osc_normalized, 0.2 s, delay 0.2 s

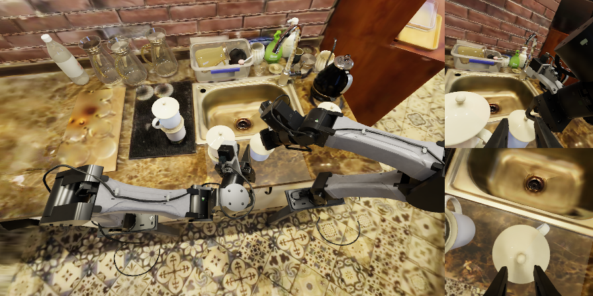R 206 -182 163, 48 14 -86, 29 -96 0, 31. L 123 -71 260, 91 -41 -4, -37 -87 32, 29. Camera -119 16 761, 45 -5 -89, -13 -99 -1

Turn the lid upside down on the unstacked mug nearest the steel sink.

[0.045, 0.042, -0.059, 0.039, -0.025, 0.017, 0.34, 0.000, 0.000, 0.000, 0.000, 0.000, 0.000, 0.35]
